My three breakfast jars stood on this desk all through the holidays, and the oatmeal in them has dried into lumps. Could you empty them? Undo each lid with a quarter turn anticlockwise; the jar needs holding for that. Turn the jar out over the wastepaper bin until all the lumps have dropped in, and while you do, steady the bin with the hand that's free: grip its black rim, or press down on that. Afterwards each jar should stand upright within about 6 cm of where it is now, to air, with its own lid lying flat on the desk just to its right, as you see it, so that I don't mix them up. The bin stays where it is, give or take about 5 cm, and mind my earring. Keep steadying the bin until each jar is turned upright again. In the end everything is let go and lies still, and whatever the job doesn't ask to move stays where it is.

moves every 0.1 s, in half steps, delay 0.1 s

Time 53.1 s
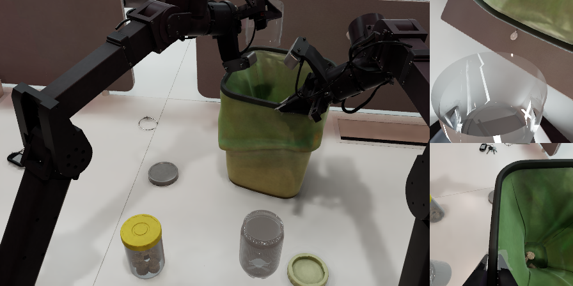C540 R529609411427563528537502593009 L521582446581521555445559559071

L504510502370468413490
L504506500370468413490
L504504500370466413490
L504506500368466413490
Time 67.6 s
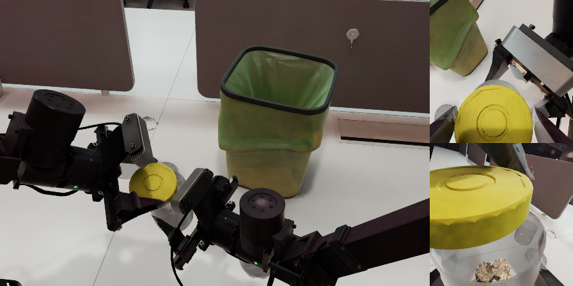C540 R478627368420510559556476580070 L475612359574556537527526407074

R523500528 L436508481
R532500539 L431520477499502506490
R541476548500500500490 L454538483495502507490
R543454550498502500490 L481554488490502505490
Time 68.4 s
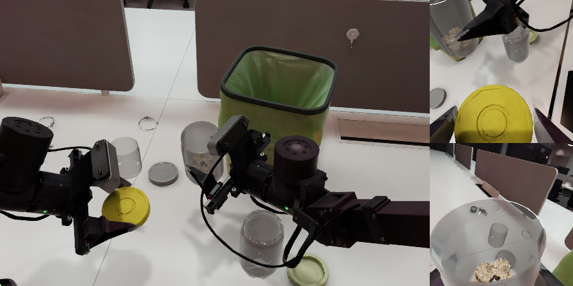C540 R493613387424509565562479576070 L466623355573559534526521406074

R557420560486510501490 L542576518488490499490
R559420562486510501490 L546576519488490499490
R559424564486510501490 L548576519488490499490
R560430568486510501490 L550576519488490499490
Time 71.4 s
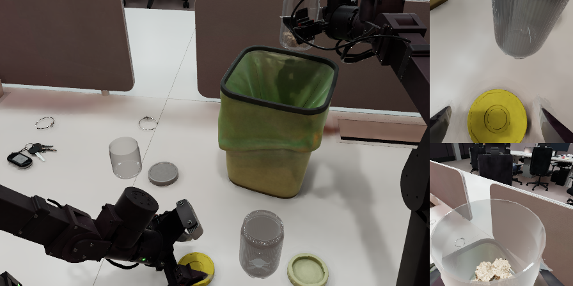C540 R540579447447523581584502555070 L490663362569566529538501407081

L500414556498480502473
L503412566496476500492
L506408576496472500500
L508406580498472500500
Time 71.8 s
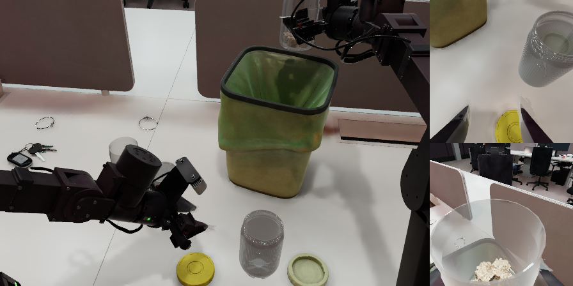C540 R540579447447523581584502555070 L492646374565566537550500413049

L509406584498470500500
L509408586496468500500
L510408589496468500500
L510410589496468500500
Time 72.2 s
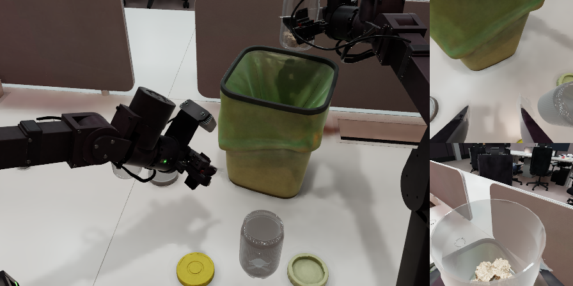C540 R540579447447523581584502555070 L495627391558565549565499424049

L510414591498468500500
L512418589498466500500
L512426589498466502500
L510434589498468502500
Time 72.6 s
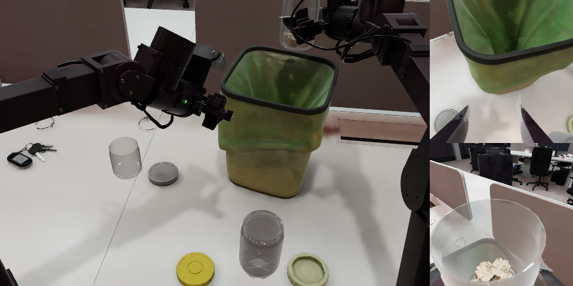C540 R540579447447523581584502555070 L499611407549565558578498437049

L510452589498470504500
L510464589501470506500
L508482578501472506500
L507494566501476506500
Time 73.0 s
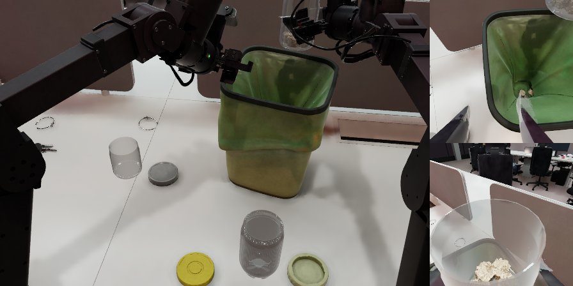C540 R540579447447523581584502555070 L503600428535564568589499455049

L500498536501486506500
L495502513498494504500
L494496501
L496494500
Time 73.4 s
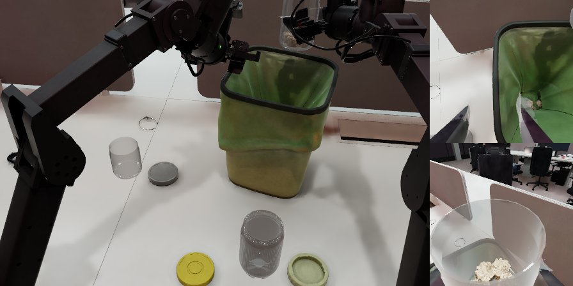C540 R540579447447523581584502555070 L504600434528566570593502462049

hold
hold
hold
L503514508
L508530517502498500500
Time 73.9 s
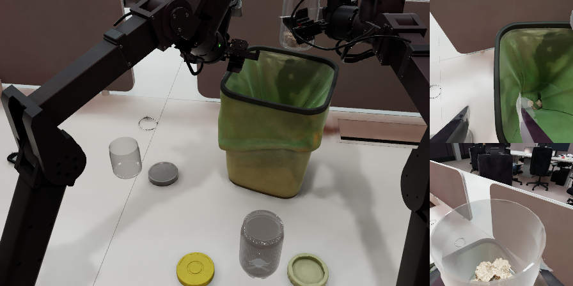C540 R540579447447523581584502555070 L504600434527566570593502462049

L511542525502498500493
L511538529504498498493
L509528525504498498480
L508522519502498500483
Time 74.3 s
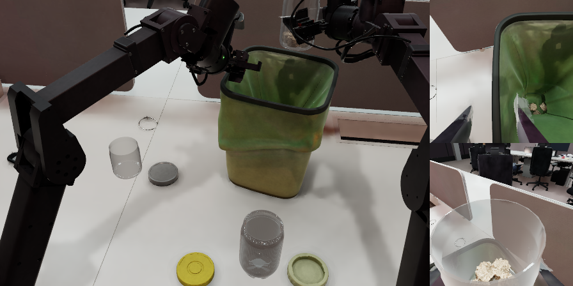C540 R540579447447523581584502555070 L506608438526566571593502464040

L505508512502500500463
L503500506502500500471
L500494504502500498485
L500494502502500500491
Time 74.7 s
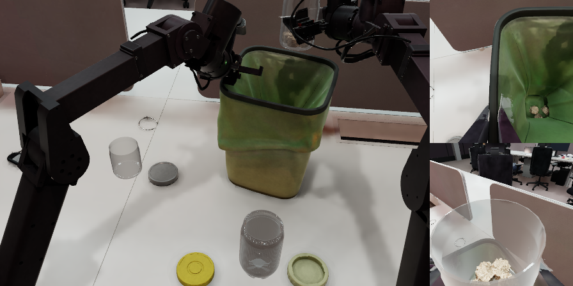C540 R540579447447523581584502555070 L506611440526566570593502464009

L500494502502500500491
L500494502502500500491
L500496502
L500496502
L500496502
L500496502
L500496502
L500496502
L500496502
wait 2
R500500500516496478490
R500500500530490457490
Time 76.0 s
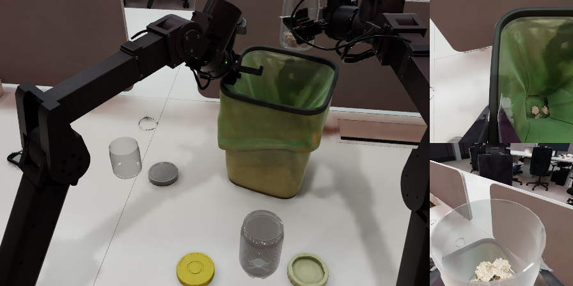C540 R540579447447523581584500555070 L507611440526566571593503464009

R502498502549482428490
R500496502563478411490
R500496500571474396490
R500494500577472387490
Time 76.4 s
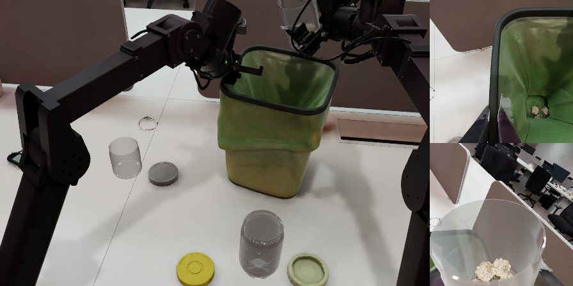C540 R539579446447523582566450557070 L507610440526566571593503464009

R500496500580470383490
R500498500580470383490
R500498500580470383490
R500496502580470383490
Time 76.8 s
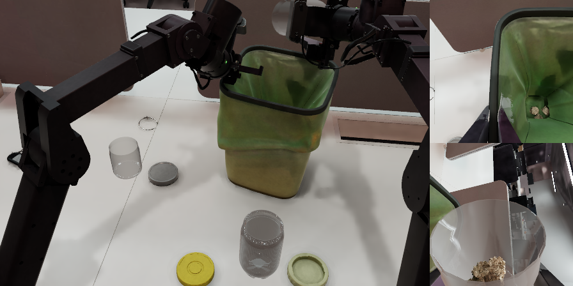C540 R538580445447522582502404527070 L506610440525566571593503464009

R500496502578470385490
R500496500577470387490
R500498500571474396490
R498498500566476404490
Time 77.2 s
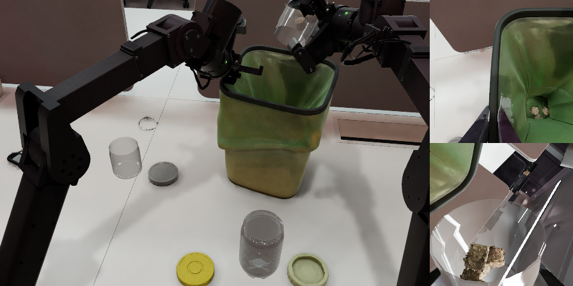C540 R538581445445521581438425478070 L506610440525566571593503464009

R500498502554480420490
R502498502545484433490
R502498502528490461490
R500502502512496483490
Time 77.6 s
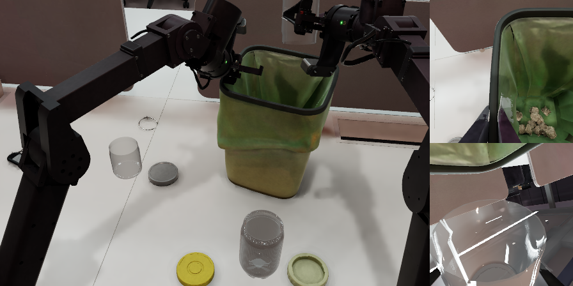C540 R538582444445521581418470451070 L506610440525566571593503464009

R500502502503498494490
hold
hold
hold
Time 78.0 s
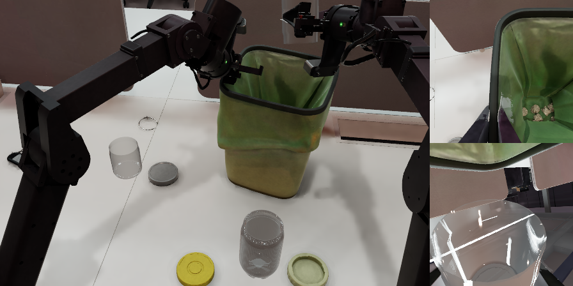C540 R538582444445521581417476449070 L506610440525566571593503464009

hold
hold
hold
hold
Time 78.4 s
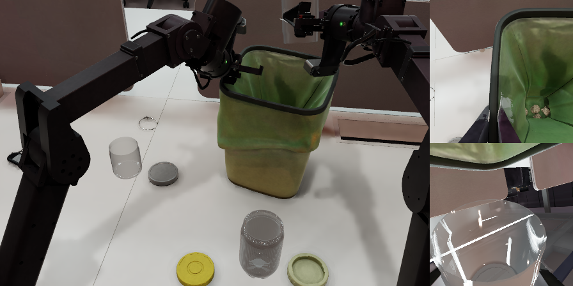C540 R538582444445521581417477449070 L506610440525566571593503464009

hold
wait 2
R500500500484506524490
R500500500469512548490
R500500500443522585490
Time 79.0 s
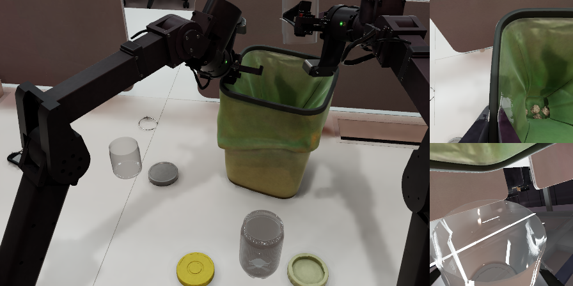C540 R538582445445521581418468452070 L506610440525566571593503464009

R500500500425528611490
R500500500417532625490
R500500500413534630490
R500498500413534630490
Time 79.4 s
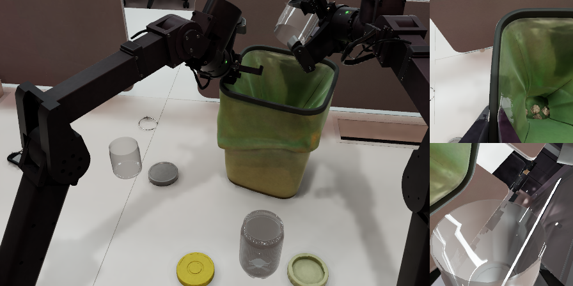C540 R538580445446521581454412492070 L506610440525566571593503464009

R500498500413534630490
R500498500411534630490
R500500500411534630490
R500502500411534630490
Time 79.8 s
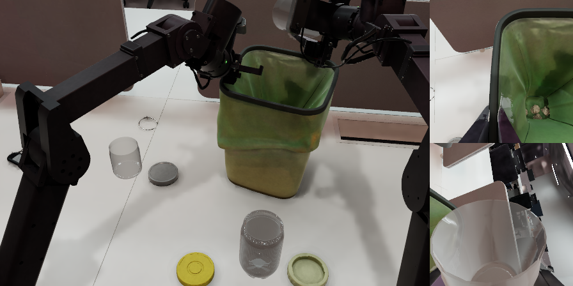C540 R539579446447521582532415543070 L506610440525566571593503464009

R500502500411534630490
R500500500427528608490
R500500500443522585490
R499504470462514554490
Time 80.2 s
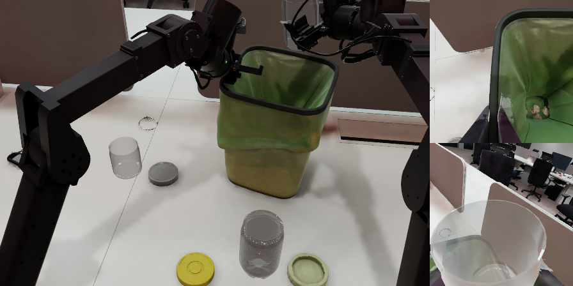C540 R540579446447523582578477558070 L506610440525566571593503464009

R497508438474508537490
R492506404486504522490 L500498500500500500531
R488498391495500513490 L500498500500500500531
R477504382501498506490 L497484492500500500537
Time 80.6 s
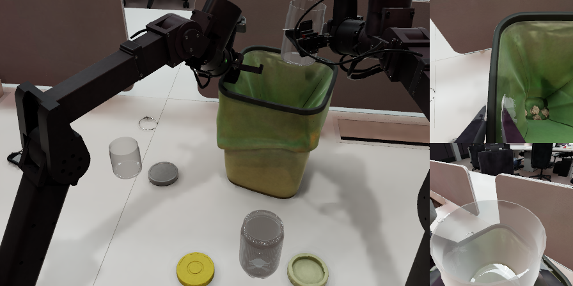C540 R540582437447526580584510553070 L507610440526565571593502464015

R473514380502496502490 L492478483496502502519
R461522383 L486456465496500502527
R456528390502496500490 L483448450494500505520
R441540402502496500490 L487472457494502505512
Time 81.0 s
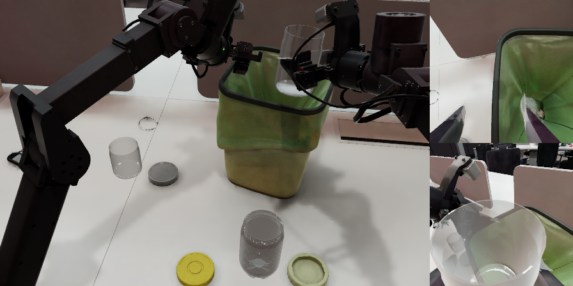C540 R534586411443525579582511556070 L505601438527563573594501465063

R432550411504496500490 L491494477494502505500
R420564426504496498490 L495514492494500505500
R415570441506498499490 L498518496494500505500
R410580451506500499490 L498518496494500505500
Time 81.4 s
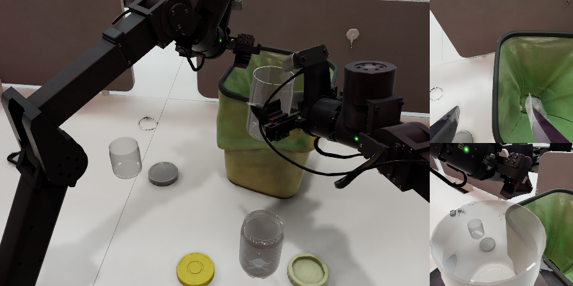C540 R518597393439526575579509561070 L504596434527563573593501464070

R411584457506500499490 L498516496494500505500
R407582462506500501490 L483518490496500502518
R406584464506500501490 L466516483498500500518
R406586466508500501490 L451502477502500498511
